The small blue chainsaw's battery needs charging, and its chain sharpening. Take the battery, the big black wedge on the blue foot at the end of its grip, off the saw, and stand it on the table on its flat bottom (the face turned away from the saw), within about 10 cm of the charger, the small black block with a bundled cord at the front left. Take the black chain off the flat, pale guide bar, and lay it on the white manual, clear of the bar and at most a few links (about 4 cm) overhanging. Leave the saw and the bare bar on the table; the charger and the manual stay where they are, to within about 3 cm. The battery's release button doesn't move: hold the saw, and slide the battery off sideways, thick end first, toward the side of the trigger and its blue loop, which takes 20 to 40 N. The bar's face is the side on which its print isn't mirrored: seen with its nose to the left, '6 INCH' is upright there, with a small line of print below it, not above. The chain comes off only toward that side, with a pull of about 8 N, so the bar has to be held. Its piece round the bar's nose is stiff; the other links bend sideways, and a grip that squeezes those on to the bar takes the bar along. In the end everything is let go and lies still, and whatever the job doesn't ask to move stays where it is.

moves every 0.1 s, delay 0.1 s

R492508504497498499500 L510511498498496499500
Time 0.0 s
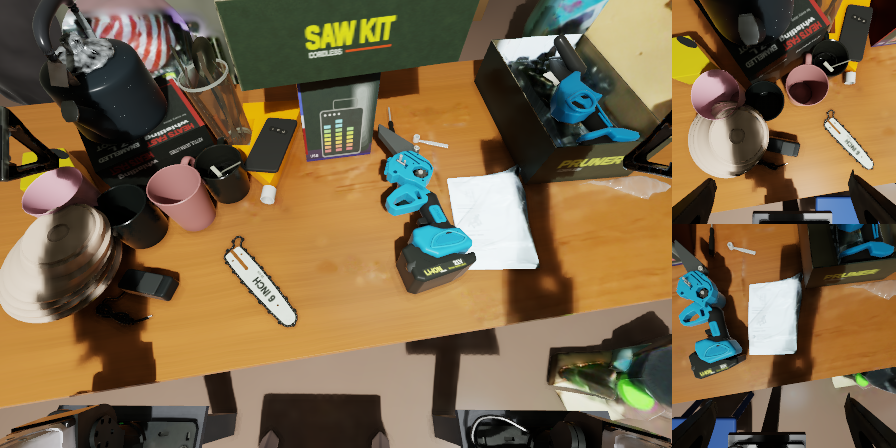C561 R588562303500589546600501498092 L415562303502588547600498501092

R484516508494496499500 L520522495495492498500
R473528514488493498500 L534538491492484497500
R467537519485492497500 L541546488491477497500
R463542521483492496500 L544552485490471497500
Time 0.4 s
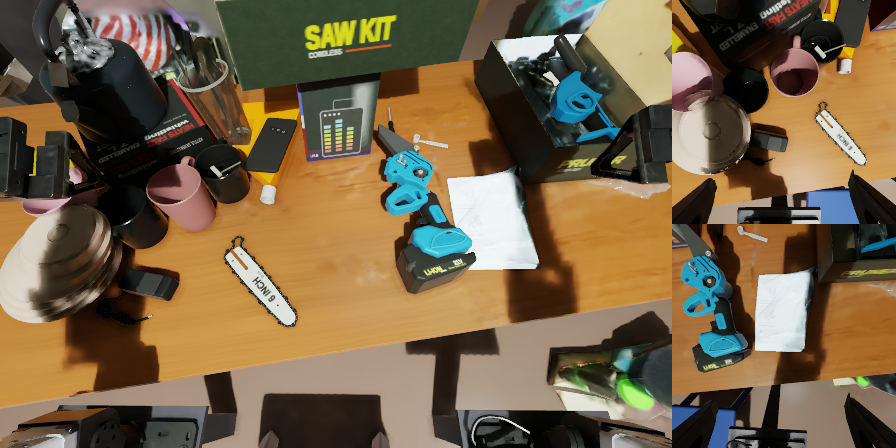C561 R583566305498591541600500505092 L423570302503591541600496502092

R463542521483493495500 L542554486490466497500
R463540521484493495500 L541554487490464497500
R464539521485493495500 L542555489490463497500
R463535522486492495500 L544558489489464497500
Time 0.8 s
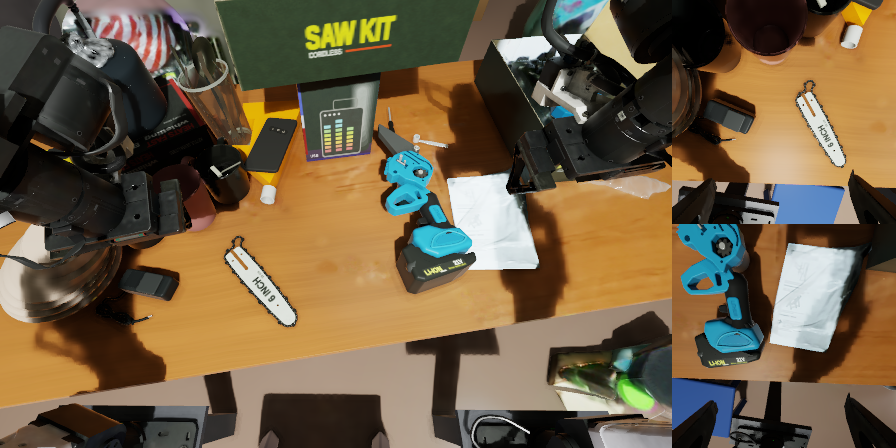C561 R567584312497599516598499521092 L443591296497597525597496526092

R462532524487492496500 L546558488489464497500
R461533525487492496500 L546558487489465497500
R461535524487491496500 L547559487489466497500
R471530518493495498484 L536551488492473497483
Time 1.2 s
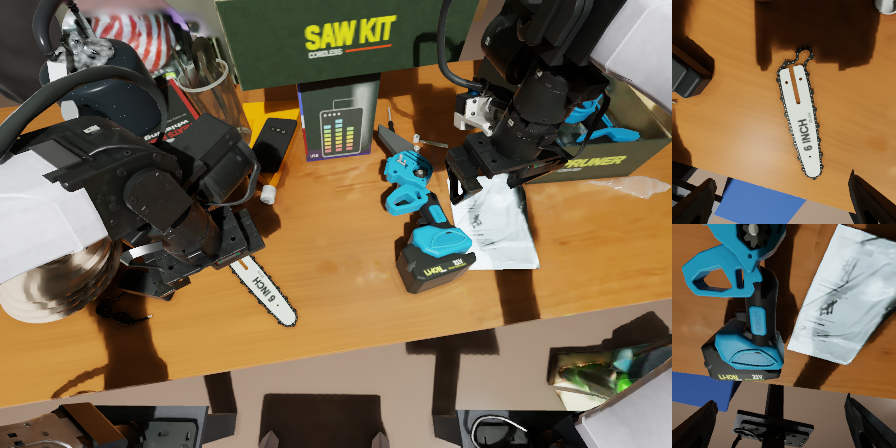C561 R554598318501600496595500533092 L459610293493599512585500552092

R481525512499498499484 L525542490494481497483
R490514508503501500486 L514529493497488498483
R493513503501501500493 L509522495498493499490
R495508500 L505514495498496500495
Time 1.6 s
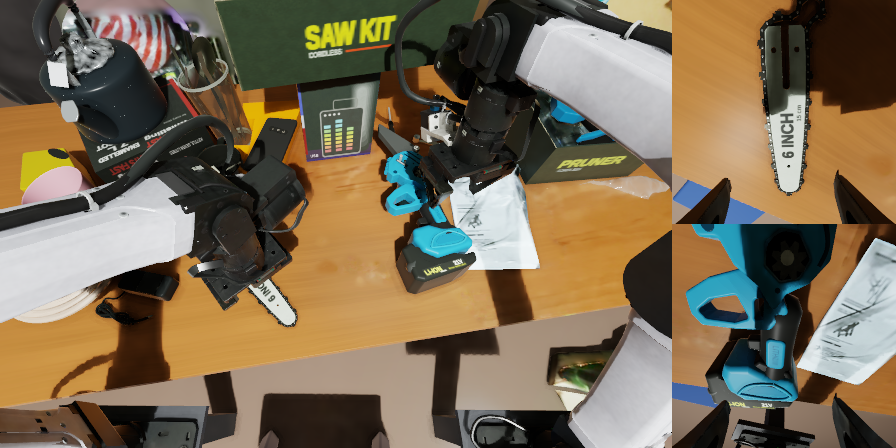C561 R548606321503600492593501537072 L467623291494600506575501566068

R496504501 L502508495498497500500
R496503501 L502505496
R496503502 L502504497
R496502502 L502504497
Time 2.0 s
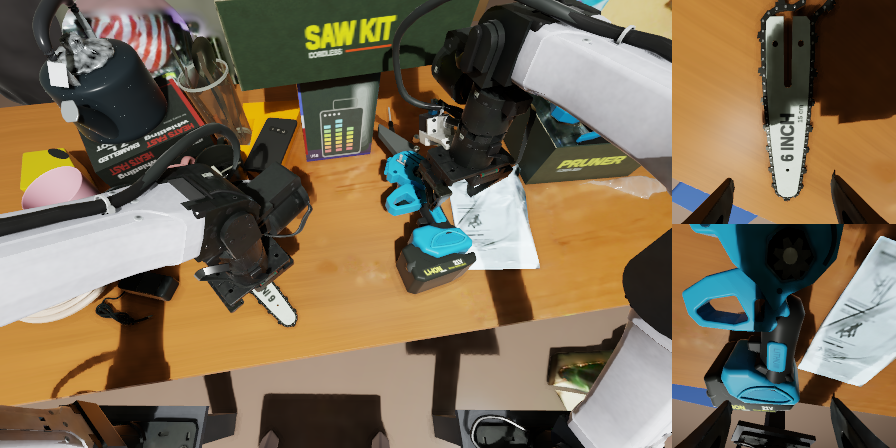C561 R548607321503600491593501537070 L468625291493600506573501568066

R496502502 L502504497
R497502501 L501503497
R498502501 L500502498
R499502500
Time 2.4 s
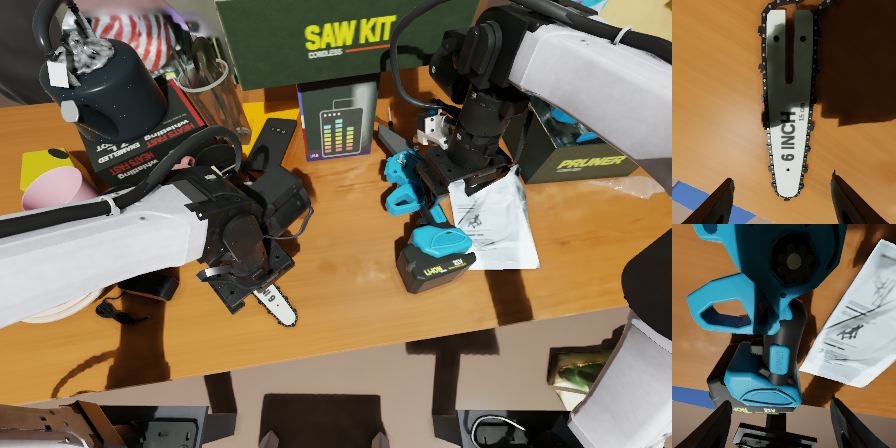C561 R547607321503600492593500536070 L468626290494600505573502568066

hold
hold
hold
hold
hold
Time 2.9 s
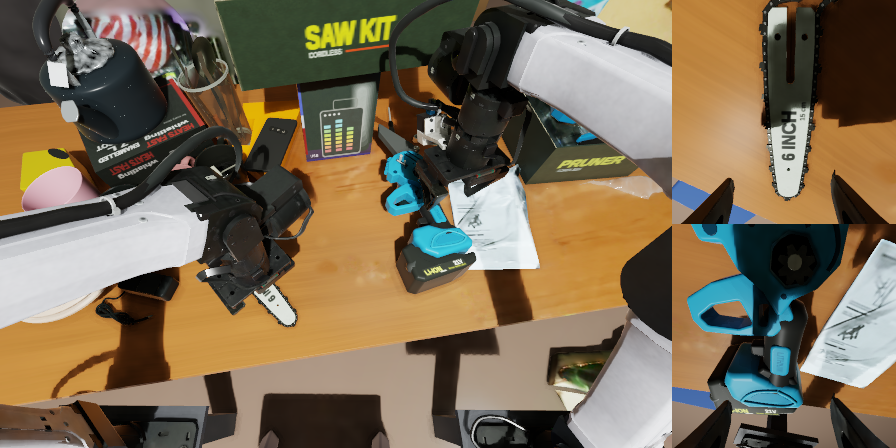C561 R547608321503600492593500536070 L468626290494600504573502569066

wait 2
R500506501 L502508502
R500512503 L504516503
R501520502 L502523501
R501525502 L500525499
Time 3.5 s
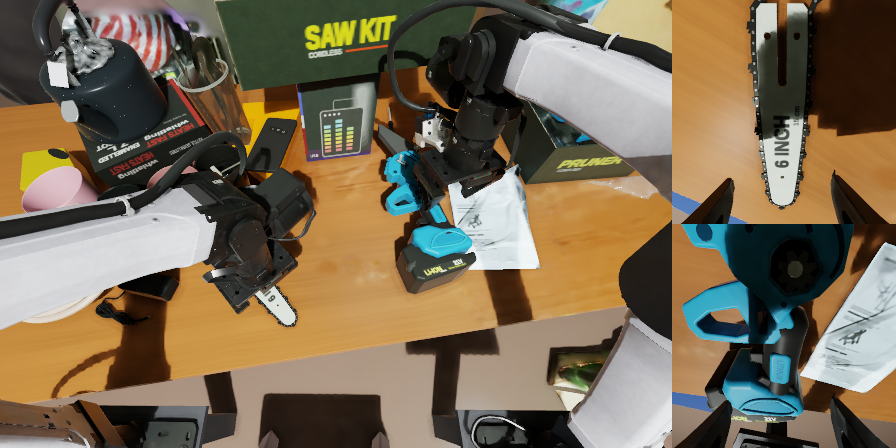C561 R547610322502600493593500536070 L469629291494600505573501569066

R502526500 L499521498
R502525499 L498517497
R502522498 L499511497
R502519498 L499508498
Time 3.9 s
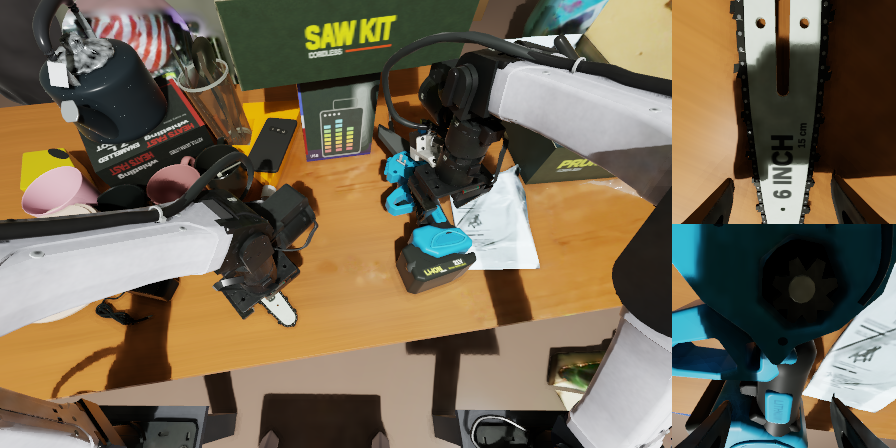C561 R546620323503600492593500536070 L469637291494600505573501568066

R502514499 L499505499
R502511499 L499504498
R502506499 L498504497
R502503498 L498504497
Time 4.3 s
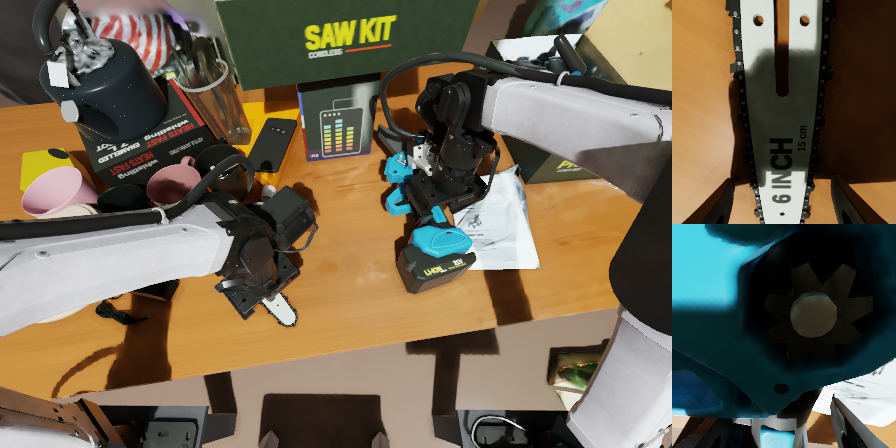C561 R546624323502600493593500536070 L469637291494600505573501569065

R502502497 L498504497
R502502497 L498504497
R503502497 L498504497
R502501497 L498504497
R502501497 L498504497
R502501498 L498504497
R502501498 L498504497
R502501499 L498504497
R501501499 L498504497
L498504497
L498504497
R501501499500499500460 L498504497499501501460
R501501499500499500460 L498504497499501501460
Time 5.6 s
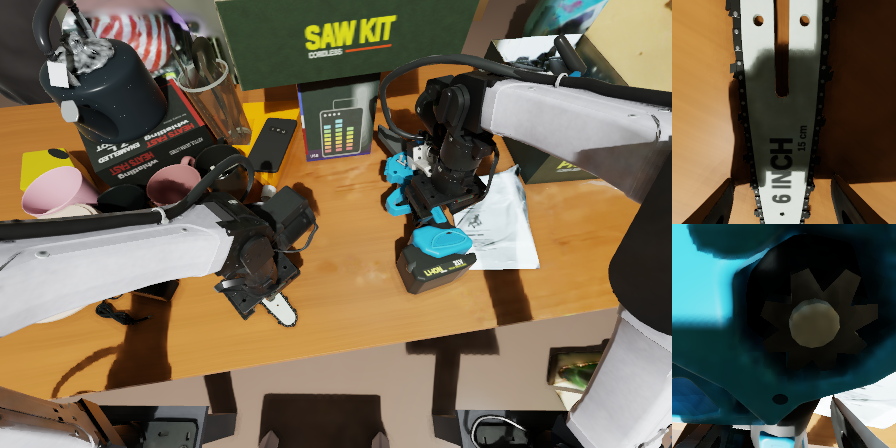C561 R546625323502600493593500536059 L469637291495600505573500569055

R500500500500499499460 L497504496498500502460
R500499500500499499460 L497504496498500502460
R501499501500499499460 L497504496498500501460
R501499501500500499460 L497504497499500501460
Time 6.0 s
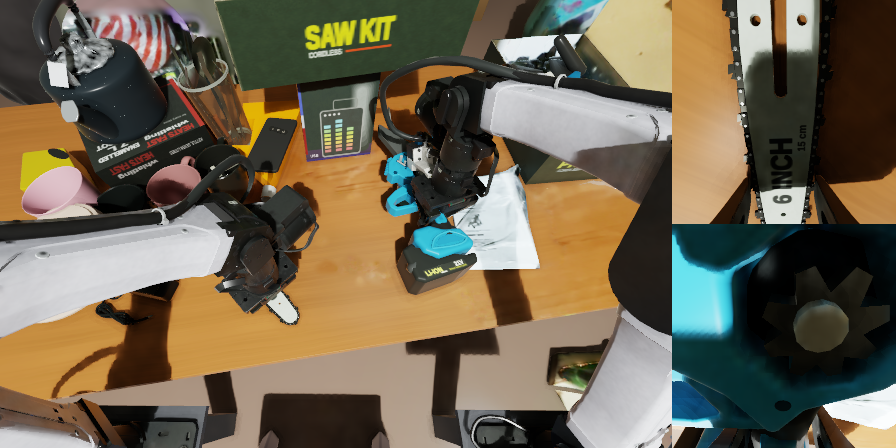C561 R546625323502600493593501536041 L470637291495600506573499569042

R501493501 L498498497
R501487501 L498492498
R502477500 L500485499
R500468503503500501490 L501477501
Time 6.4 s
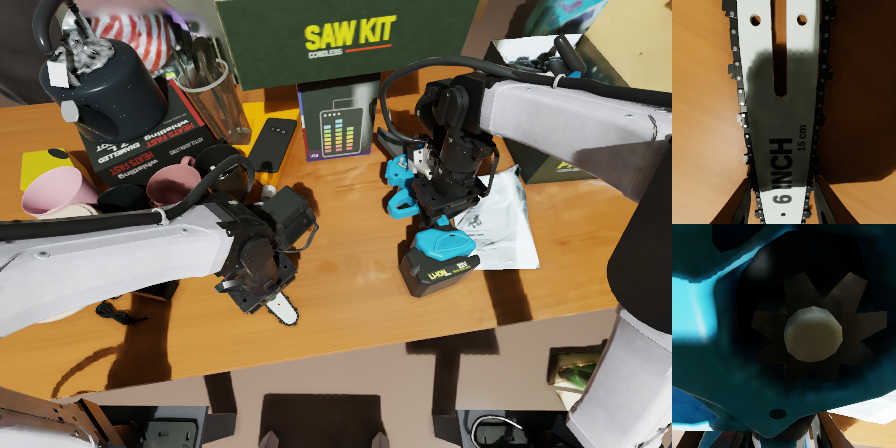C561 R547625322504599490593500536041 L470637291495600506573500569042

R498460506506500502490 L505472506
R497453507507500504490 L510467511505500496490
R495453511510500505490 L511467514506500495490
R493453514512500506490 L511468514507500495490
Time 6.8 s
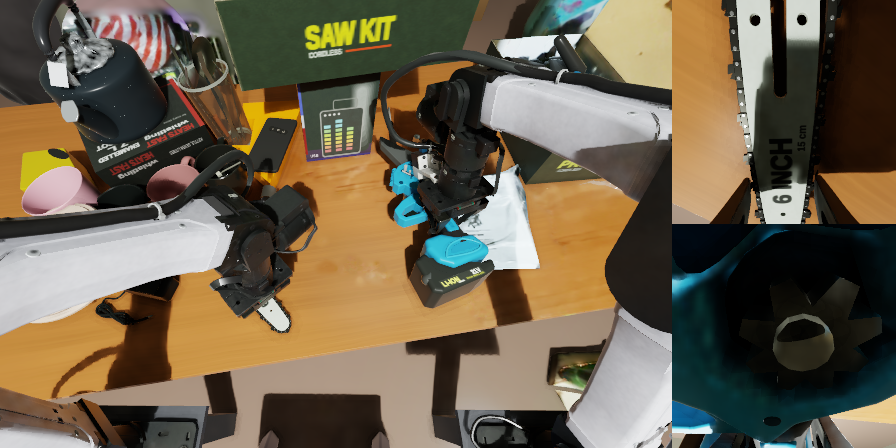C561 R550623317508598482593499536040 L467635287489599499573508568042

R491457516513500506490 L510474513507500495490
R492459516513500506490 L509478512506500495490
R492461516514500506490 L509480512506500495490
R492462516514500506490 L509480512506500496490
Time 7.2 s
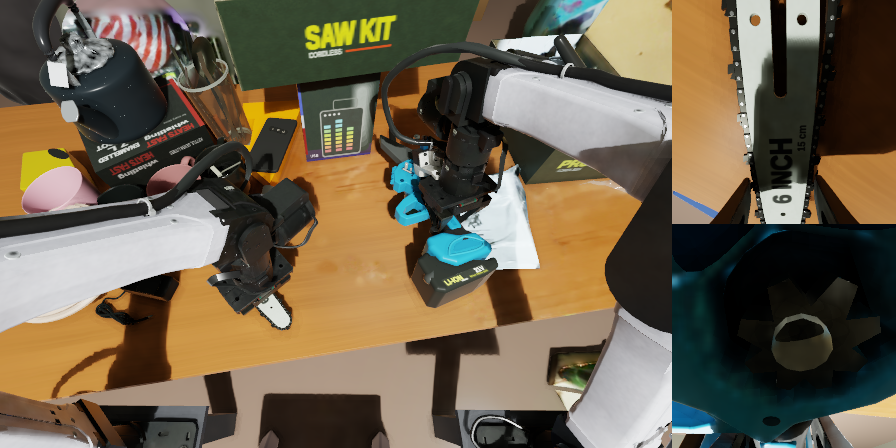C561 R550620316509598481593499537040 L468632288490600500573507568042

R492462516513500506490 L509480512506500496490
R492462516513500506490 L508481512506500496490
R493464514513500506490 L507485509505500496490
R494470509510500505490 L503491505503500498490
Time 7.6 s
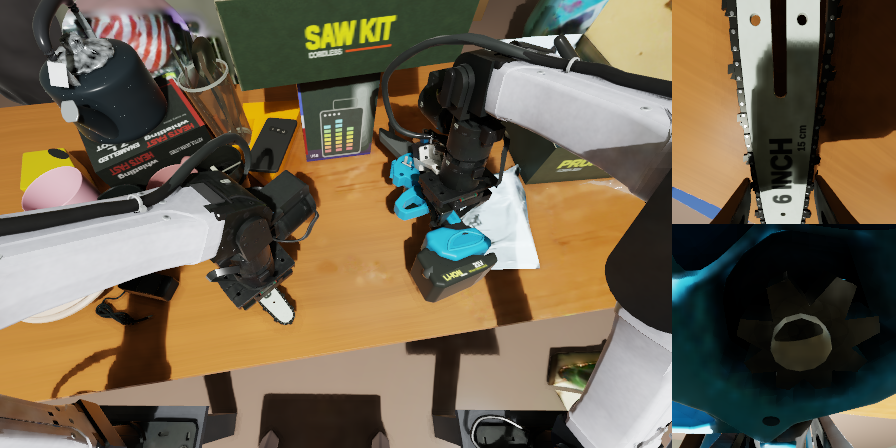C561 R549618318508598484593498537040 L469629290493600503573503568042

R495477505508500504490 L500496502
R496485504505500503490
R497494501502501502490
R498499501
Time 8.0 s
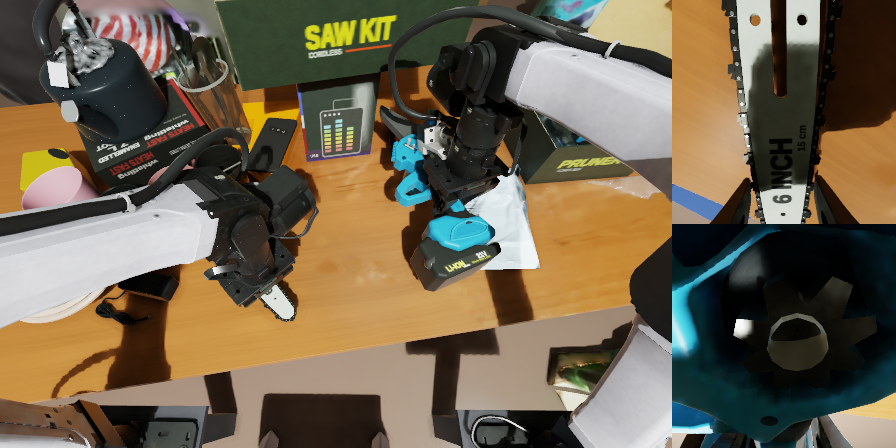C561 R548611320505600492593498537040 L470627291494600504573502568042

hold
hold
hold
hold
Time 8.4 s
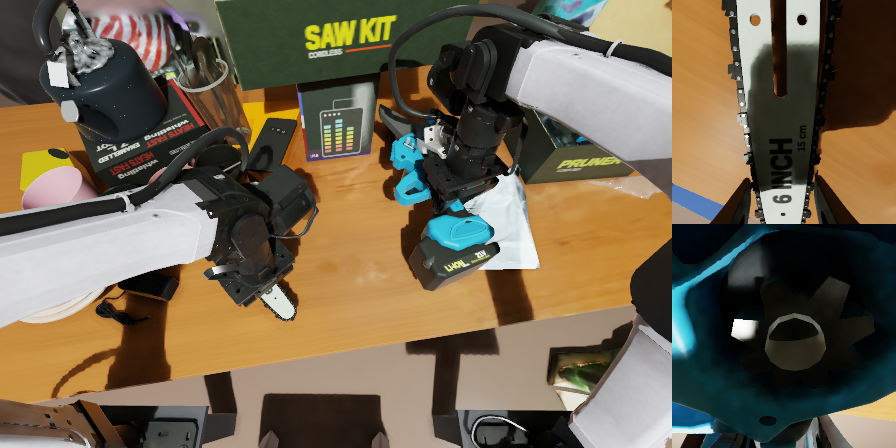C561 R548611320504600492593499537040 L470627291494600504573501568042

R500500499501500501490 L500498502501507500490
R501499498 L501497502501513500490
R502498495503500502490 L503496503501522500490
R503498492504500502490 L504496504500529501490
R504498489505500502490 L506496506500537501490
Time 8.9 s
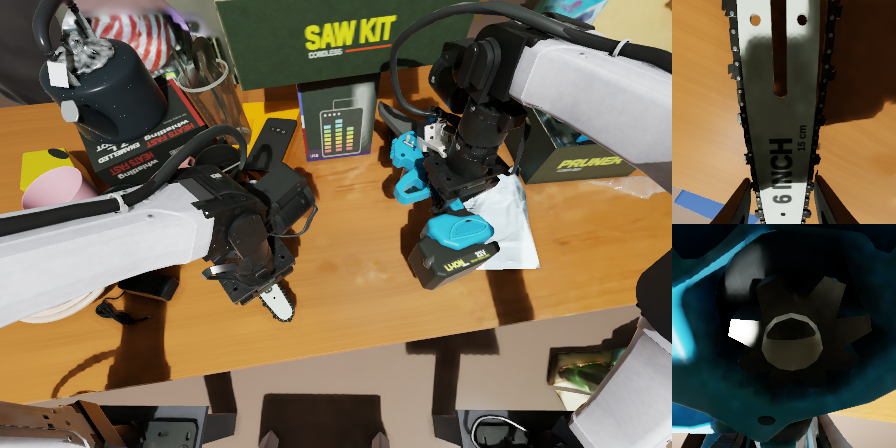C561 R548610321502600495593499537040 L470626291495600505580501559042

R505500486504500502490 L508497506500542501490
R505501488505500503490 L509499506499548501490
R504501490506500503490 L510500506499553502490
R504500493507500504490 L511502507499558508490
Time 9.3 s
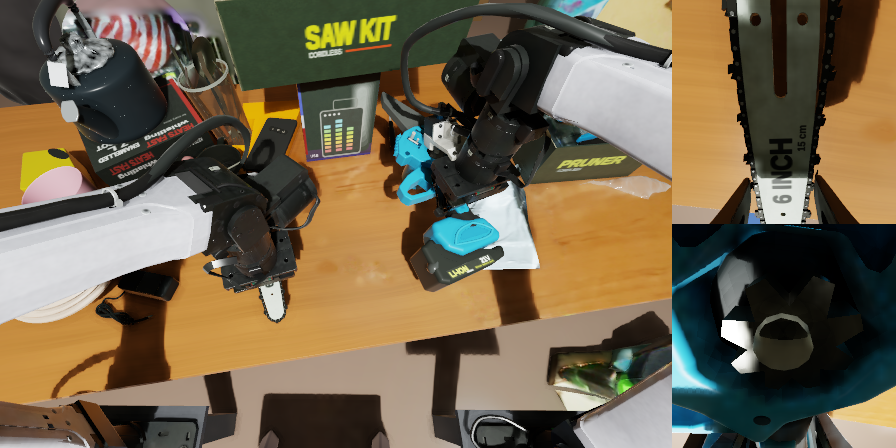C561 R548607318499600504593500537039 L472624294497600508597501524042

R504500495507500504490 L512505507499560513490
R503500497508500504490 L513508507501563518490
R503501498509500504490 L511510509504564520490
R502502498510500505490 L509509511508566519490
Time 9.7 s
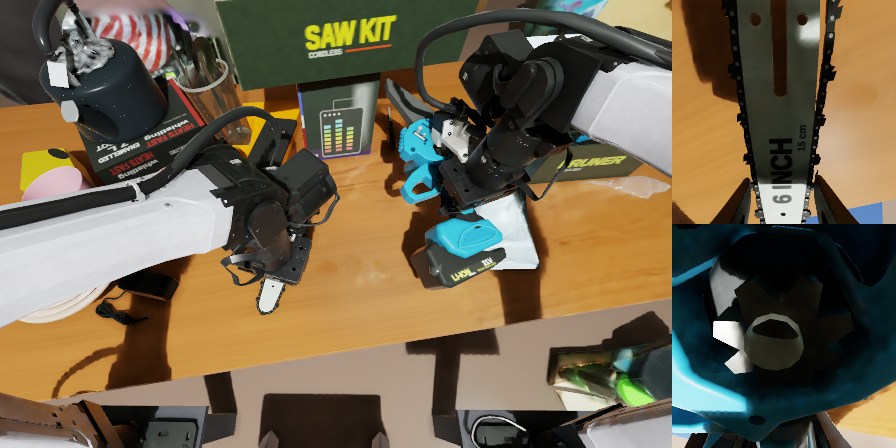C561 R548604317494599515593500537039 L477622297494599513594510467042

R502502498510500506490 L508508513510566519490
R502501499511500506490 L507509512512566517490
R501501500512500506490 L503511506512566517490
R500501501513500506490 L502507504512564515490
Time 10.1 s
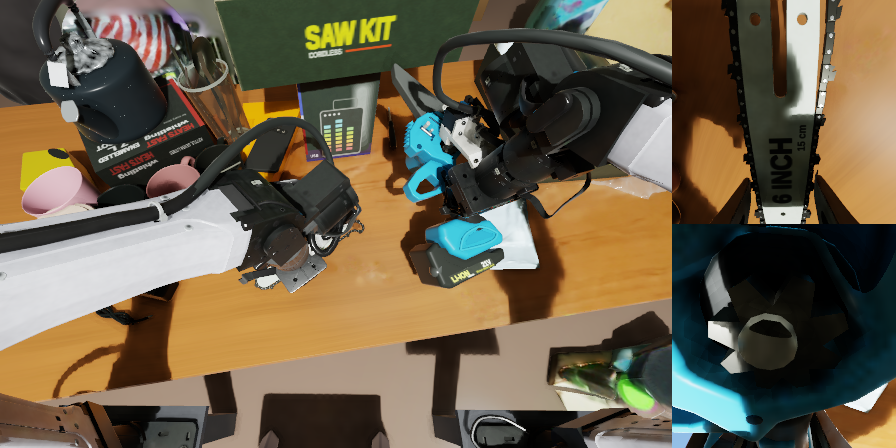C561 R549602317488595528593500537039 L483623302496595531554528421042

R500501502513500507490 L504504504512564512490
R500502503513500507490 L505507502507562510490
R499503504513500508490 L506512498502561509490
R498503505514500508490 L506517497496557508490
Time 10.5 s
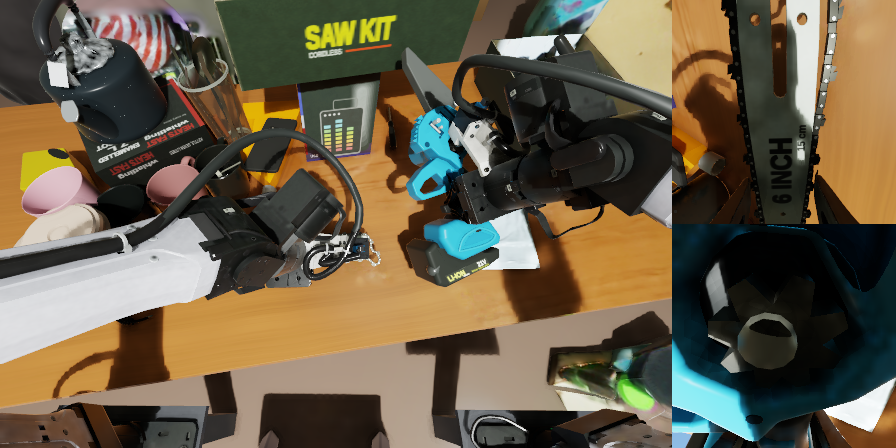C561 R549601317482588543593501538039 L486622306511590543498544410042

R497503506515500508490 L508518495491555506490
R496502507515500509490 L511521494486550507490
R495501508515501509490 L515522495483546507490
R494500510515501509490 L516522496482539508490
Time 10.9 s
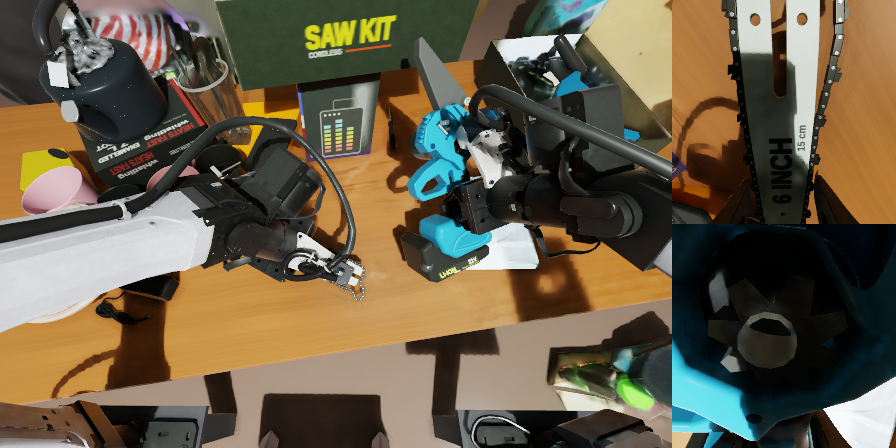C561 R548601318475578557592501539039 L486625307518595526451532419042

R493499511516501509490 L513522497481533509490
R491498512516501510490 L510525497482522509490
R490498511516501511490 L508528498484513509490
R488498511515501511490 L506527497487506506490
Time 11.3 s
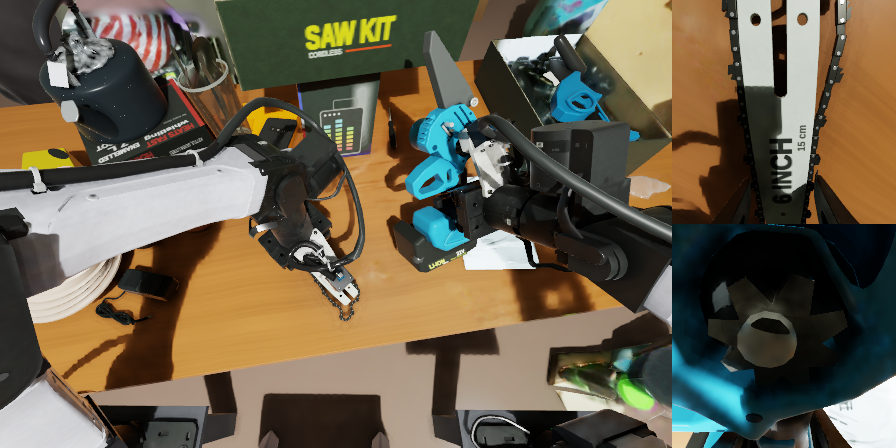C561 R546601321470565569592500539039 L488630307508600504427508433042

R488498511515501511490 L504526496490504503490
R486498511515501511490 L503522495493502501490
R485498511515501511490 L503519494494502500490
R485501511513501510490 L503516494495501499490
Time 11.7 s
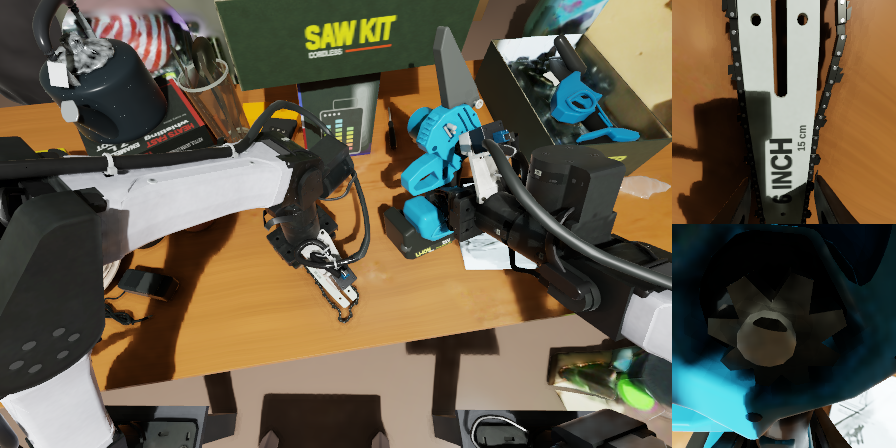C561 R543600325465549580592501540039 L489634307503600498425501434042

R487507511511502510490 L503515494495501499490
R489512510509502509490 L502514493495501500514
R490513509509503508490 L502514493495501500514
R491512509509503508490 L502507494494500499513
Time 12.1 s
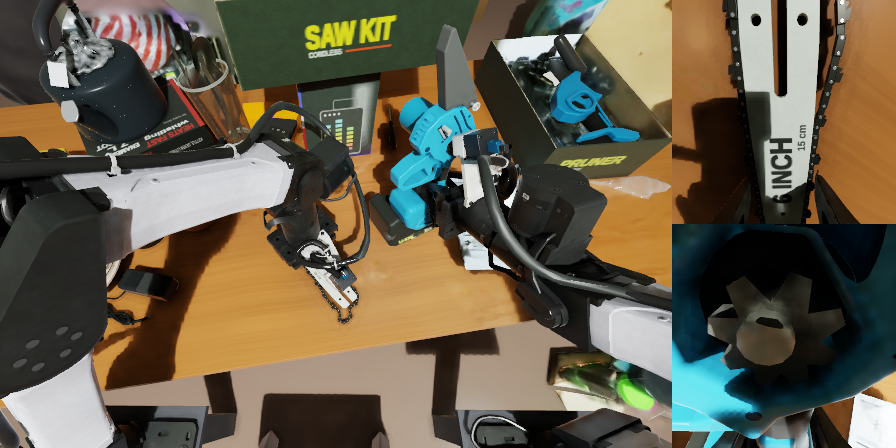C561 R538600327460533585591502542039 L489634307503600498424501434048

R492510509510504508490 L501500494494499498500
R495509509509504508490 L503488496494493493500
R496509508508505508490 L503480498493487489500
R498510506507505507490 L503472504492476482508
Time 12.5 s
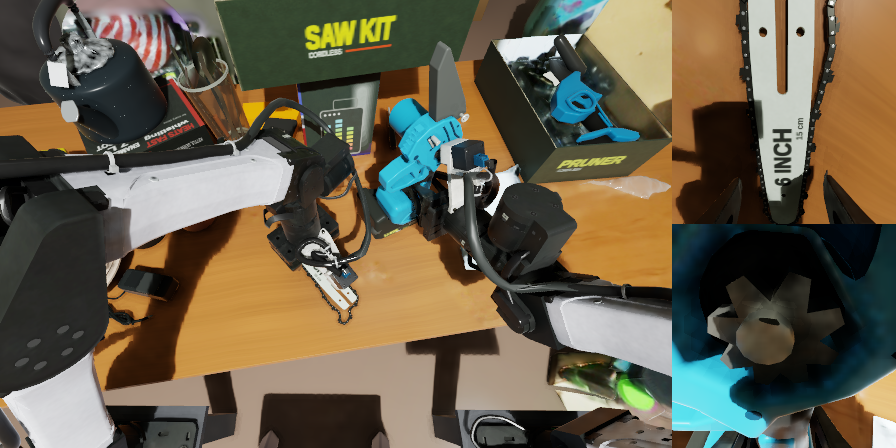C561 R534601330457522587590501544039 L489633307504600496425500434055

R499509505506505507490 L506466509491467476508
R500507504506505507490 L509468510490462472510
R501506504505505507490 L512474507487460470507
R503504503505505507490 L513484501483460471510
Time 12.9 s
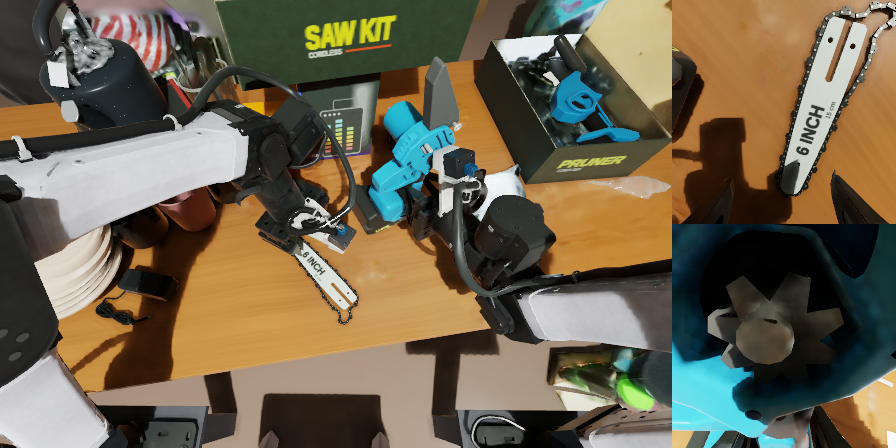C561 R532604332456513589589501545039 L490622314528596499451513414067

R504504502504505506490 L515489499481460471508
R505502501503505506490 L518492499480460470511
R505501500502505505490 L519494500479460470508
R505499499502505505490 L516496499478462472509
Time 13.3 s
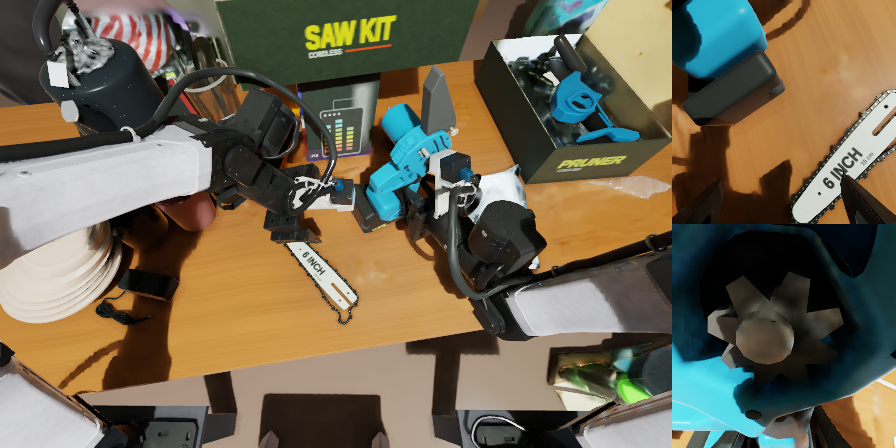C561 R531605332456511589590501545039 L495618320555582512494518402081

R506497499502505505490 L513499497477465475505
R506497500502505506490 L508501495479472481505
R506497500502505506490 L506503493481479485500
R506498500502504505490 L503504491485487490500
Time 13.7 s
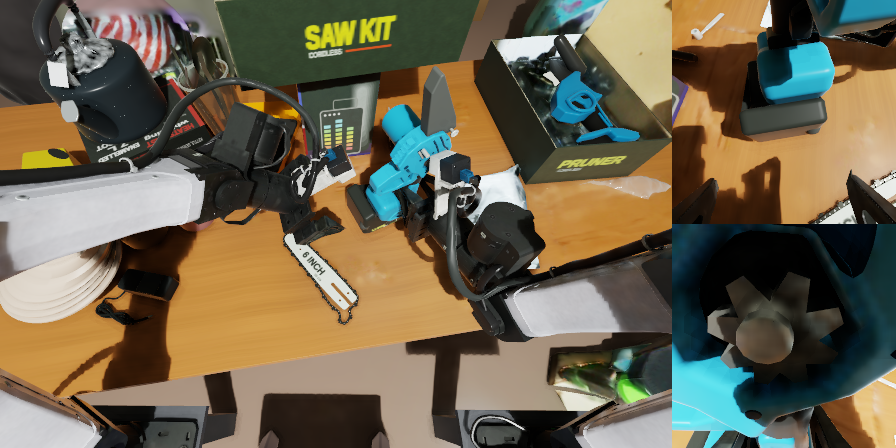C561 R531605332457510590590502543039 L500615324568569525530505405090

R504498500502503503490 L500505489489493494500
R502497500 L500505488493497496500
R501497500 L500503489495500497500
R500497500 L500504489496501498500
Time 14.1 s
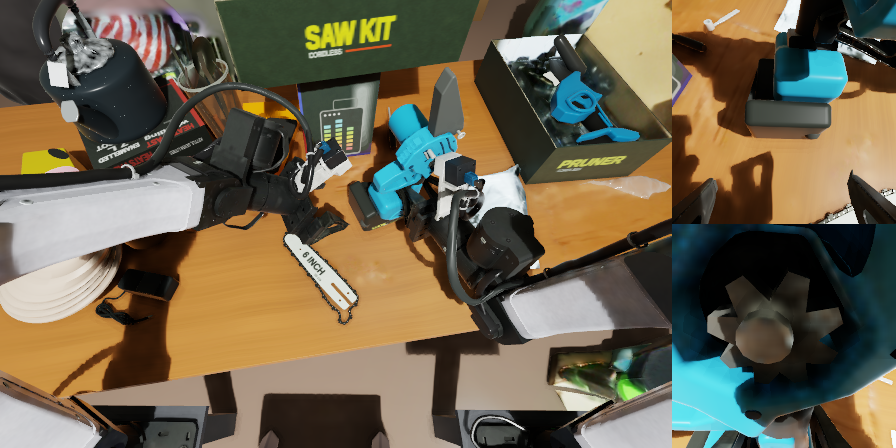C561 R533606332459508591591504540039 L500616325569567527540496408090

L500504489497501498500
L501503491497502499500
L502501494
L502500497
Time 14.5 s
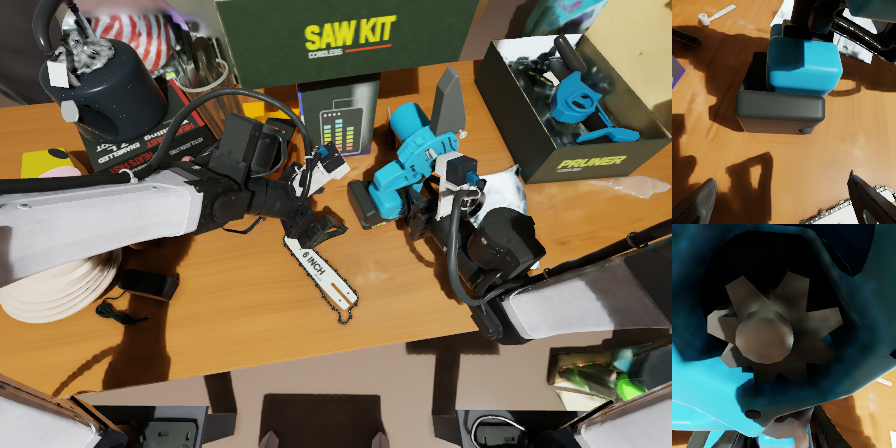C561 R533605332460507591591505540039 L499617323570567525540493408090

L501500498
hold
hold
hold
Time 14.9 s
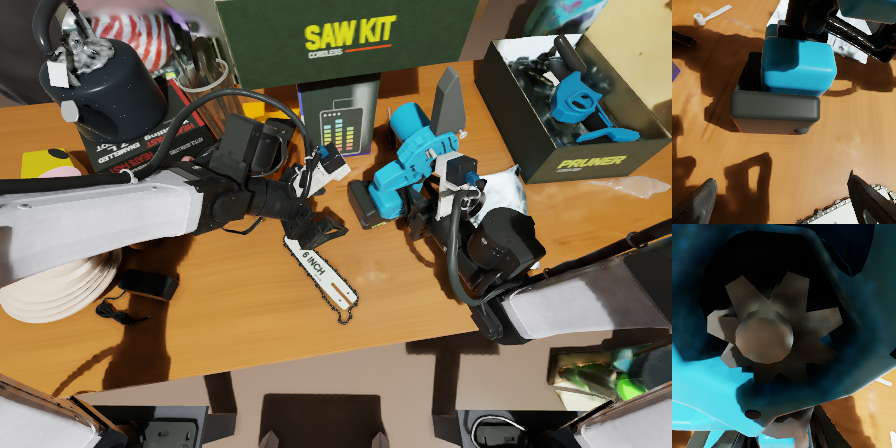C561 R533605332460507591591505540039 L500617322571566524539492408090

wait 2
L505501504502500499500
L510503506
L517507511504499498500
L522513515504499498500
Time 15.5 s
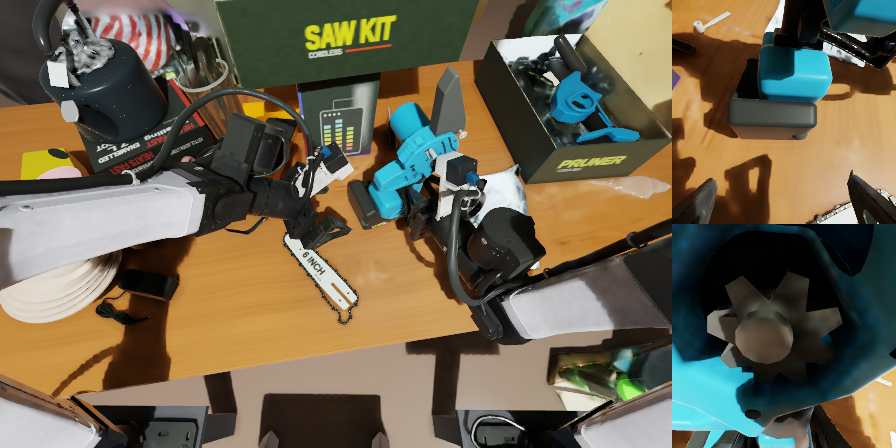C561 R533605332460507591591505540038 L502615322572564525537494407090

L523520517
L521524518499497501500
L521520520500496501500
L521519520500496501500
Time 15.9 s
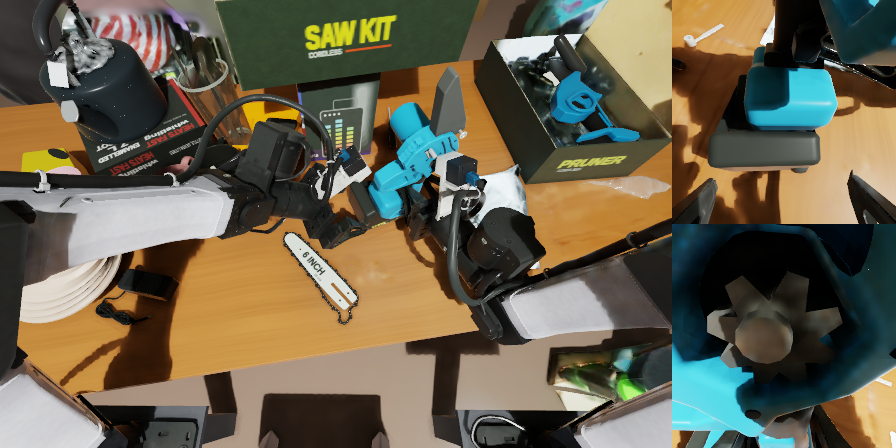C561 R533605333460507591592504540038 L509619325574562525536495407090

L519518518500496501500
R497499498 L520517516
R494499497499496502490 L518513513
R492499496499495502490 L517510511
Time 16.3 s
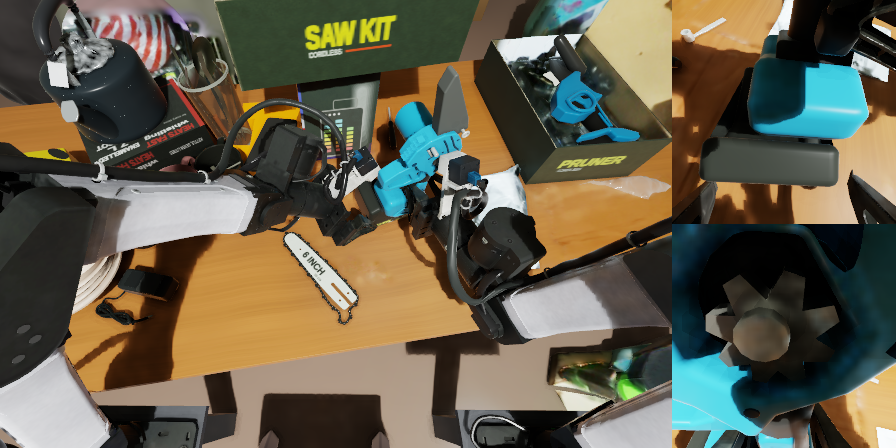C561 R535605334464507593593502536039 L513624328573563527539495408090

R490498496499494502490 L514506509
R489498495499494502490 L513504507
R489498495500494502490 L512503507
R489497496500494503490 L512501507503501499500
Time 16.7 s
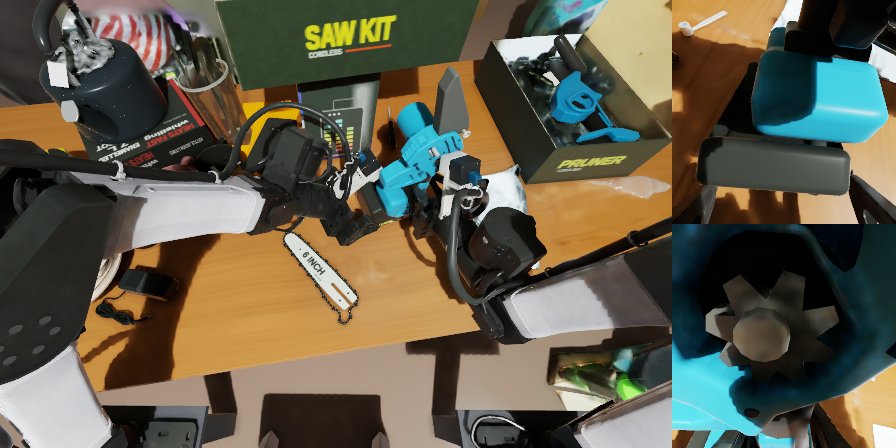C561 R536606334465508593594502535039 L514626329572564527540494409090

R489497496500494503490 L512501507503501499500
R489497496500494503490 L512501507503501499500
R489497496500494503490 L512501507503501499500
R489497496500494503490 L512501507503501499500
R489497496500494503490 L506499505503501499500
R489497496500494503490 L501498503503501499500
R489497496500494503490 L493496500503501499500
R489497496500494503490 L486494497503501499500
R490497496500495503490 L484493497502502499500
R494497498 L488493498502502498500
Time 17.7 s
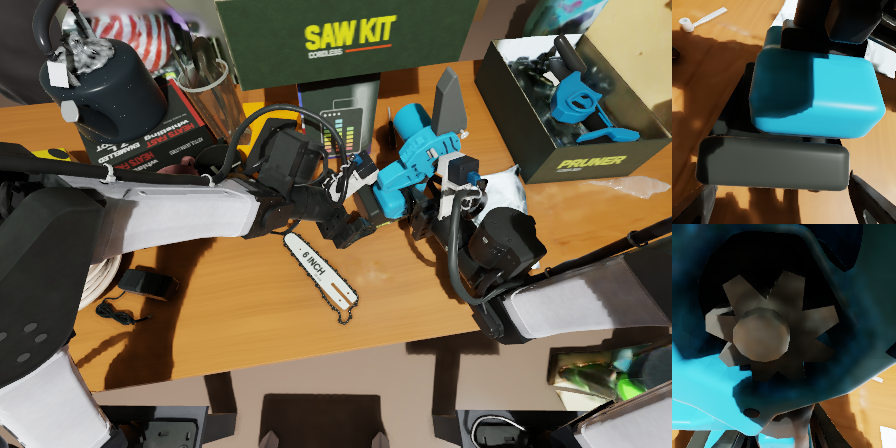C561 R534606333462508592592504538039 L512626327571564527540494409090

R498497499 L493494501503502498500
R502498501 L495496502503501499500
R515499507501508497490 L495498503
R522500511502512496490 L495498505
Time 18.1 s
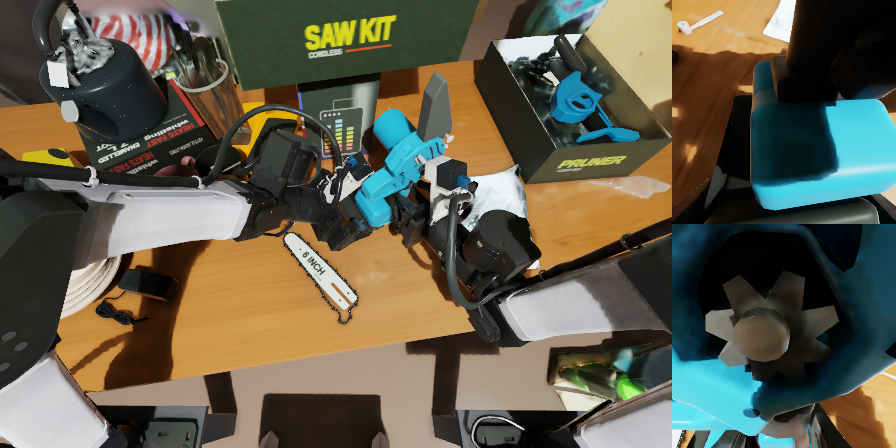C561 R526605329449507586586508550039 L511625326573563526538494408090

R522500511502512496490 L495498505
R521500510501512497490 L495498505
R517500509501510497490 L495499504
R512499506501507498490 L497500503
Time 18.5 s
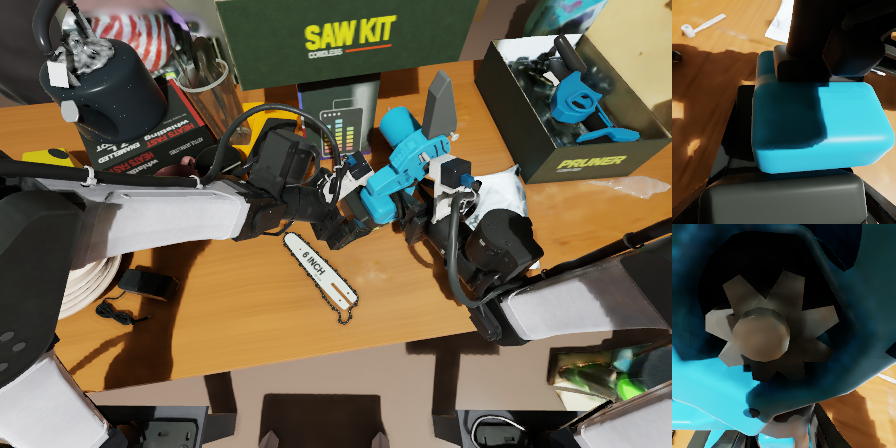C561 R530605331454507588589506546039 L511624326573563527538495408090

R507499503501504499490 L498500501
R503498502
hold
hold
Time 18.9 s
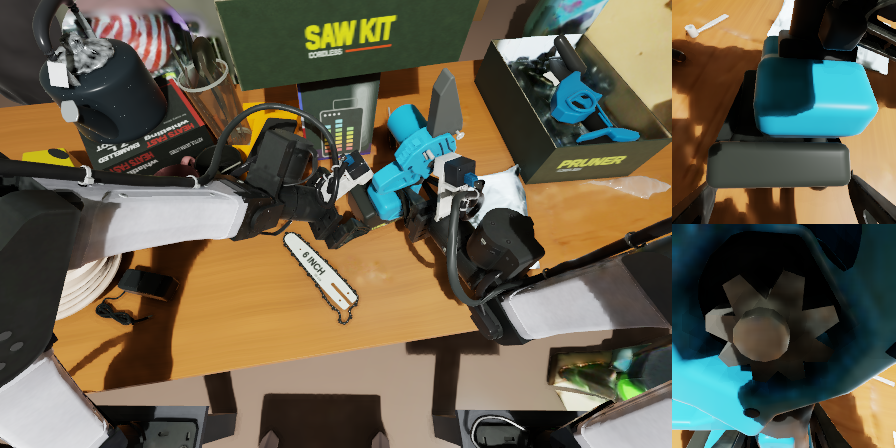C561 R532605332459507591591504541039 L510624327573563528538496408090

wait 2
L502501503
L504503505
L509505507
L514506510
L517508511
L519512509
